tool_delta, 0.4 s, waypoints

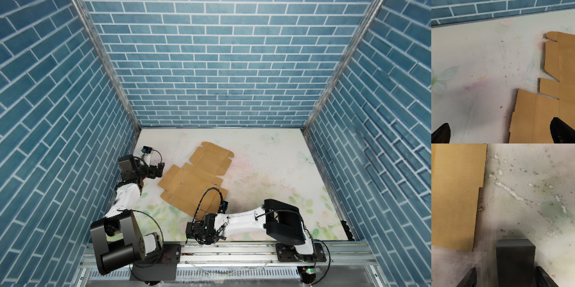R 24 874 238, 14 89 43, 94 2 -35, 54. L -297 741 486, 17 55 82, 98 -1 -19, 92. Camera 888, 1 77 64, 100 -1 0

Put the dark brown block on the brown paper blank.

R500506504497500498464 L500500500500500500500
